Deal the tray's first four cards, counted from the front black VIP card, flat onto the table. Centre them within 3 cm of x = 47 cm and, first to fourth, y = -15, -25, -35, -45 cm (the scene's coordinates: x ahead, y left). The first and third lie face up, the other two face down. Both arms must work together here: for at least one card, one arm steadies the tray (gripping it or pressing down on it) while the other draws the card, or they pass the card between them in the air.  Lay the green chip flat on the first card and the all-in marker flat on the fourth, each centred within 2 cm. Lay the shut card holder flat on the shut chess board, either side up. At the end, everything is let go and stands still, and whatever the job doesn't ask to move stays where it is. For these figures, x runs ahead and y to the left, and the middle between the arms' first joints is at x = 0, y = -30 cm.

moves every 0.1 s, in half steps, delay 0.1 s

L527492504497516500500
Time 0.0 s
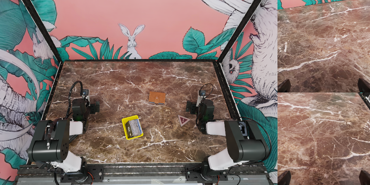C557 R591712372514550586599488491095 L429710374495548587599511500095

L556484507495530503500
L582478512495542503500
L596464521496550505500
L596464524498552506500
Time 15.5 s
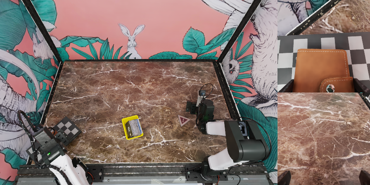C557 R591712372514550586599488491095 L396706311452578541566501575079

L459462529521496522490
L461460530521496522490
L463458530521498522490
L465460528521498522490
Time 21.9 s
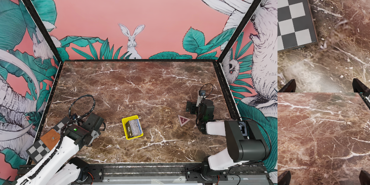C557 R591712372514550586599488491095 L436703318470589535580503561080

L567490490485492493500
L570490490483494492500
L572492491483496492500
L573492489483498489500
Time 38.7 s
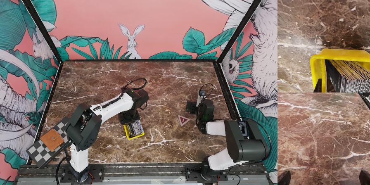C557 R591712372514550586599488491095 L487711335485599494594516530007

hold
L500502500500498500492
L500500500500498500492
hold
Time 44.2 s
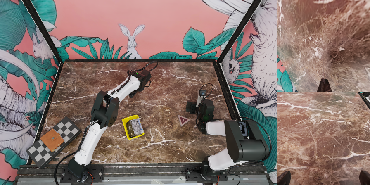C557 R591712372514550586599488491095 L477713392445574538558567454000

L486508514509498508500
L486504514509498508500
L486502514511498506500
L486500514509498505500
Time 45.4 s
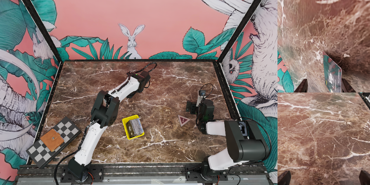C557 R591712372514550586599488491095 L475715394442571540556570457047

L502496501
hold
hold
hold
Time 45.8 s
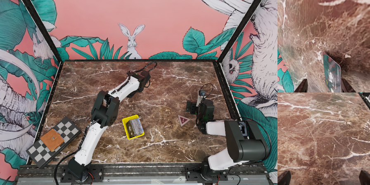C557 R591712372514550586599488491095 L475714395442571540557570457047

hold
hold
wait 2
L521478486
L540458473501502498500
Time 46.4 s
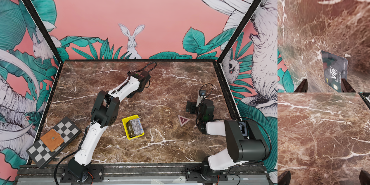C557 R591712372514550586599488491095 L475714394442571540557570457047

L545448454504492488533
L544448435505482478533
L537456419505472468517
L533450414508464458500
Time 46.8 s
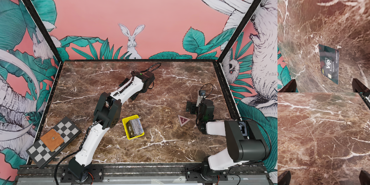C557 R591712372514550586599488491095 L480711389443572539561569461079

L533448408509460453500
L535454402509460451500
L542468397506460451500
L543478396503460451500
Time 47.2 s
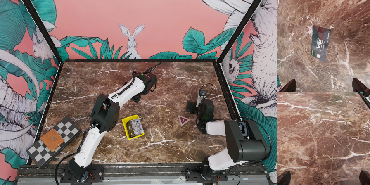C557 R591712372514550586599488491095 L484705378449580533578559477079

L546482398500460452500
L545484400500460452500
L545486400498460452500
L547486400498460452500
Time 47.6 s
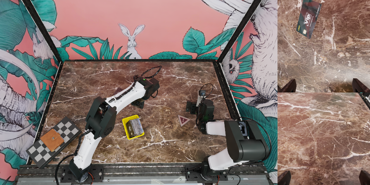C557 R591712372514550586599488491095 L489704364459588526590544494079

L547488400496460453500
L547488400492460455500
L547492400491460457500
L547494400490460458500
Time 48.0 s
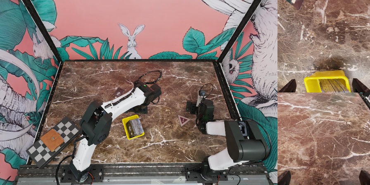C557 R591712372514550586599488491095 L494704350470594519595528511079

L546496395487460462500
L546496395484460462500
L544498397483458463500
L542502400484460466500
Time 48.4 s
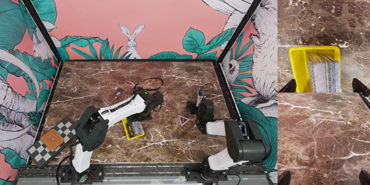C557 R591712372514550586599488491095 L499705337481598511595515528079

L533498424486470473500
L530504431487472474500
L526510439488474477500
L523512439486476479500
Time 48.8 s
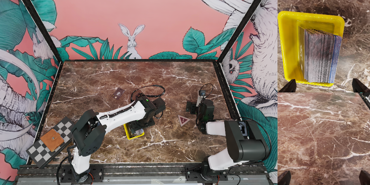C557 R591712372514550586599488491095 L503707327489599505590508543079

L524506448488482480500
L517506463491488482500
L510506475493494487500
L505508481494498488500
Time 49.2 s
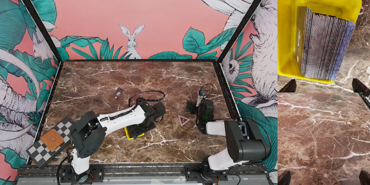C557 R591712372514550586599488491095 L505710323493600501586505551079

L504506483493500489500
L500504487493500489500
L502500491495502491500
L498500496493502492500
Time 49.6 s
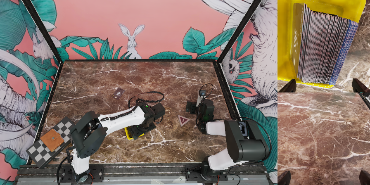C557 R591712372514550586599488491095 L506712323495600502585503552079

L495498493492502494500
L496498489492504494500
L500498484492506494500
L502498481492506494500
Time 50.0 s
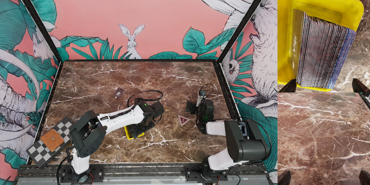C557 R591712372514550586599488491095 L505712325496600502584502554079

L501498483492506494500
L499498482492506494500
L500498484494504495500
L499494489495502496500
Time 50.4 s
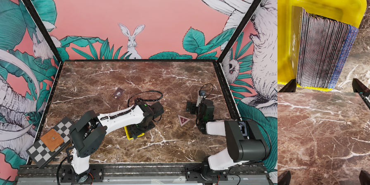C557 R591712372514550586599488491095 L505713324497600500585503552079

L501494493
L501496496
L498496499
hold
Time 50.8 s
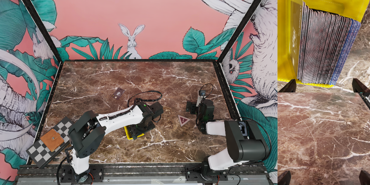C557 R591712372514550586599488491095 L506712323499600498586502552079

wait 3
L498500506
L498500512
L497500513
L499500514
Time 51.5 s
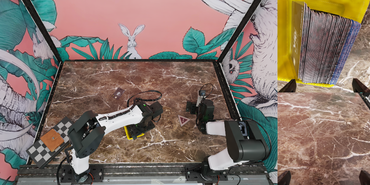C557 R591712372514550586599488491095 L505712323499600498585502552079

L502500514
L503500515
L503500518
L505500519
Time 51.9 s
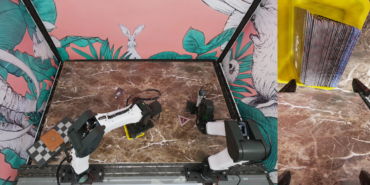C557 R591712372514550586599488491095 L504712324498600498585502552079

L507500521
L505502519
L505504517
L504506511
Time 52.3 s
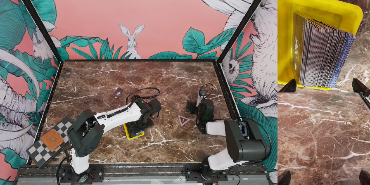C557 R591712372514550586599488491095 L504711326499600498585501552079

L505506509
L507508508
L508508509
L508508509
L507508508
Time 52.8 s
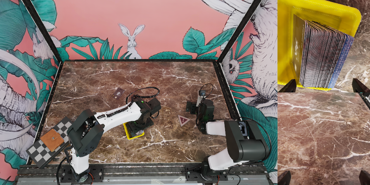C557 R591712372514550586599488491095 L504711326499600499585501552079

L502508504
L500506503
L502504504
L502502504
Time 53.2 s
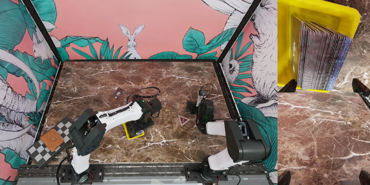C557 R591712372514550586599488491095 L505712327498600498586503552079

L502500504
L502500504
L502500504
L502500504
hold
L499500507
L498500509
L497500513
L498500512
L501500508
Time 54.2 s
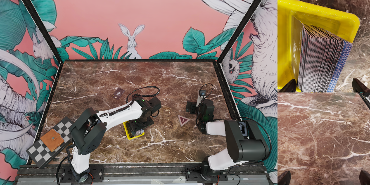C557 R591712372514550586599488491095 L504712328498600498585503552079

hold
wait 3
L496484499
L488468498501498498500
L474460510499504502474
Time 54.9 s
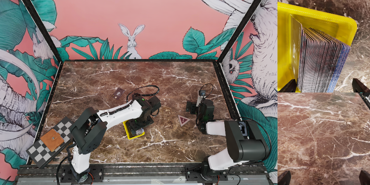C557 R591712372514550586599488491095 L504712329498600498585503552079

L460454521498512506474
L445456533495518509486
L437464534496522512500
L429480528492526517500
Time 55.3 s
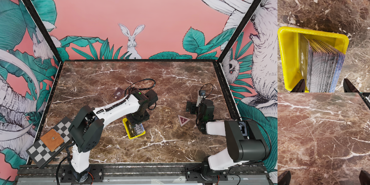C557 R591712372514550586599488491095 L500707335497600499587503549054

L430492520489526517500
L448496510490522515500
L454504506490520512500
L462508503491518511500
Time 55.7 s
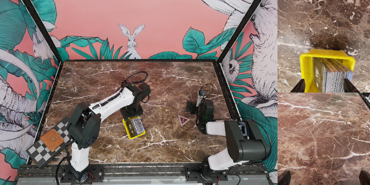C557 R591712372514550586599488491095 L492706341492600497591509541054

L462508506491516511500
L465508505492514509500
L476504498494510508500
L485506493495508506500
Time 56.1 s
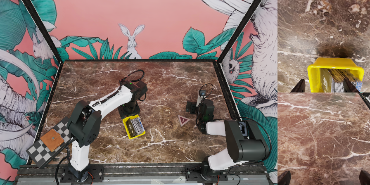C557 R591712372514550586599488491095 L487707344489599496593512534054

L490510490495504506500
L492516488495502506500
L492520488496502505500
L492522488
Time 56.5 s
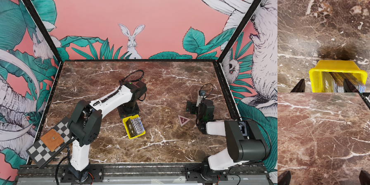C557 R591712372514550586599488491095 L487708345487599496594513532054

L491520485
L491516485495500503500
L491510485495500503500
L491510485495500503500
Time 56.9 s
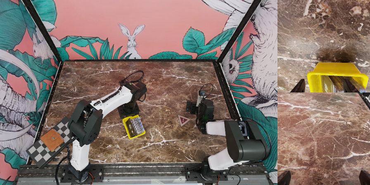C557 R591712372514550586599488491095 L487710345488599496594513532054

L491510485495500503500
L490510484495500503500
L491508485496500505500
L495504491
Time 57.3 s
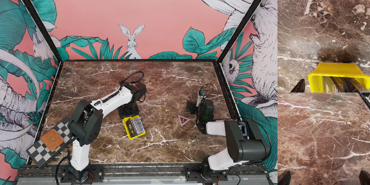C557 R591712372514550586599488491095 L486711344487599495594514532054

L498500496
L498498496
L498498496
L498498496
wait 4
L501498496500496500500
L503500493498492499500
L505498494498492499500
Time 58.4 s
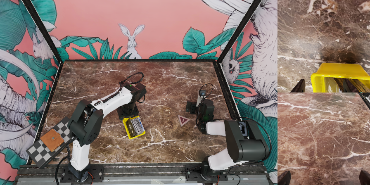C557 R591712372514550586599488491095 L485711343486599494593516532054

L504498495498494499500
L505498497
L507498498
L507498498
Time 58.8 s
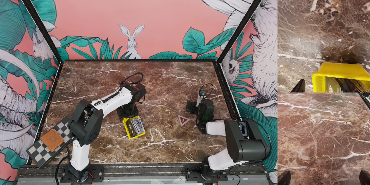C557 R591712372514550586599488491095 L485711343485599494592516535054

L507498498
L507498498
L507498498
L506498499
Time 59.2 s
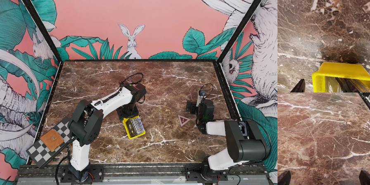C557 R591712372514550586599488491095 L485711343485599493592516535054

L504498501
L503498503
L503498503
L503498503
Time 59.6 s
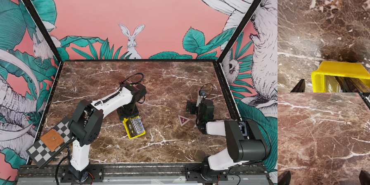C557 R591712372514550586599488491095 L485711342486599493592516535054

L502498504
hold
hold
hold
hold
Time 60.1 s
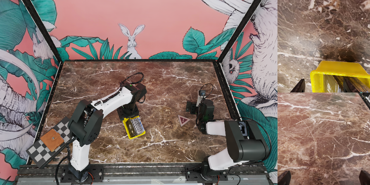C557 R591712372514550586599488491095 L486711343486599493592515535054

hold
L497502503
L496500505
L496500505
hold
hold
L497504500
L497504500
L497504500
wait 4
L497500500502498501460
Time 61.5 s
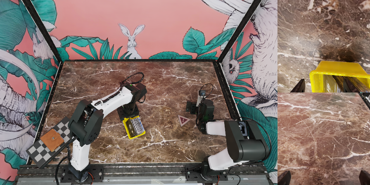C557 R591712372514550586599488491095 L486711343486599493593515535054

L497500500502498501460
L497500500502498501479
L497502500
hold
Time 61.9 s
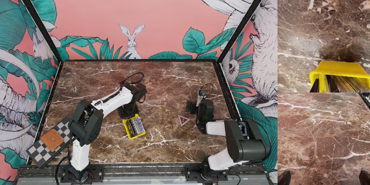C557 R591712372514550586599488491095 L486711343486599493593515535014

hold
L502498488
L505498478500500500500
L509494473
L513490474504502498494
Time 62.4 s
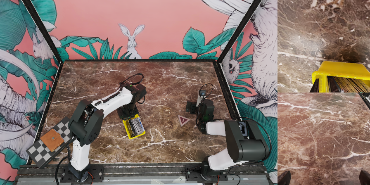C557 R591712372514550586599488491095 L485712341485598492592517535014

L516486477505502497494
L513486480507500495500
L513484484507500495500
L513486487507500495500
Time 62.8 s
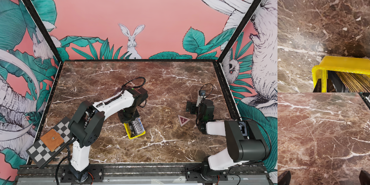C557 R591712372514550586599488491095 L486713338483598491592519534008

L516488487505500494500
L513488490505500494500
L511484493505500494500
L511482496506500492500
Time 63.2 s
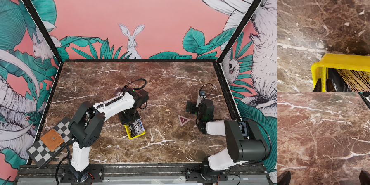C557 R591712372514550586599488491095 L486714336483598491592519535008

L510480498506500492500
L510482498505500494500
L511482499505500494500
L510486498504500495500
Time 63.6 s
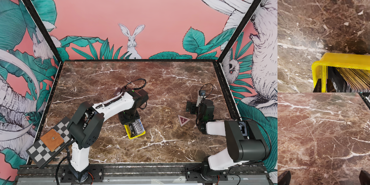C557 R591712372514550586599488491095 L486713336484598492592518535008

L507490498
L504496498
hold
hold
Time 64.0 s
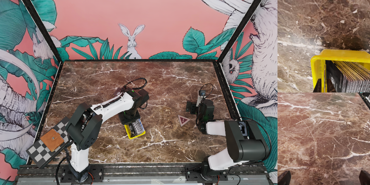C557 R591712372514550586599488491095 L487712336486599494592516535008

hold
L501502498498502499492
L501500498500502500492
hold
hold
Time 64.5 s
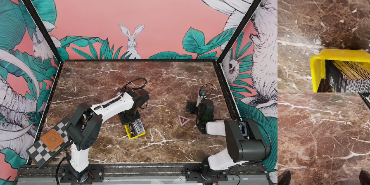C557 R591712372514550586599488491095 L488712336486599494592515535000

L497494500
L497488500
L497444500
L497402500
L499408502
L494436495
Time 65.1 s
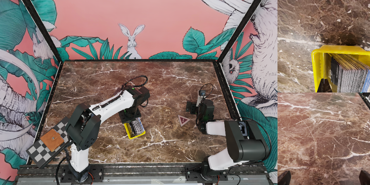C557 R591712372514550586599488491095 L489705337487599495592514535000

L486476486493500505500
L489494488493500505500
L495496496
hold
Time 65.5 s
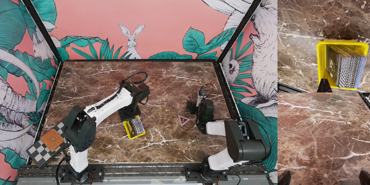C557 R591712372514550586599488491095 L488700336487599494592514535000

hold
hold
hold
hold
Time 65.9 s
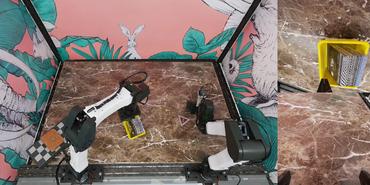C557 R591712372514550586599488491095 L488699336487599494592515535000

hold
L500504500
L500504500
L502504501
L502504501
L502486520503500493500
L501466540507500482500
L504464562511500473500
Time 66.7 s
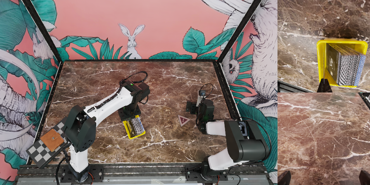C557 R591712372514550586599488491095 L489697337489599495593512535000

L503468577512500469500
L508480583515502466500
L518486589517504463500
L523496593517506463500
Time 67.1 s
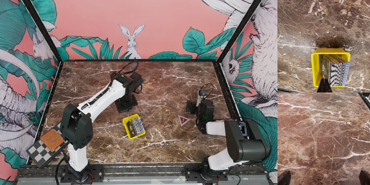C557 R591712372514550586599488491095 L487694347501600498593500538000

L525502597517506463500
L528506599519506461500
L527506601520506459500
L528506602521504458500
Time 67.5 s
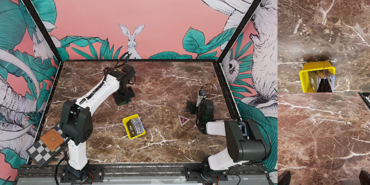C557 R591712372514550586599488491095 L488696359517599502591484537000

L530504603524504458500
L531506605524504458500
L531508605525506459500
L530510606527506457500
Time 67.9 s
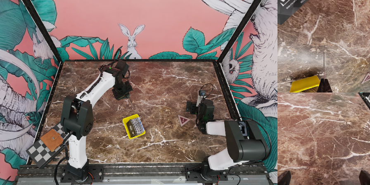C557 R591712372514550586599488491095 L489700372533594507587467537000

L530512606527504457500
L528514602528504456500
L529512595528504459500
L525502577528504466500
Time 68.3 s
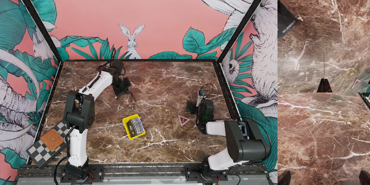C557 R591712372514550586599488491095 L490706384548587512580451536000

L524504560525504469500
L521508548523506472500
L516516538519504477500
L512520533516504480500
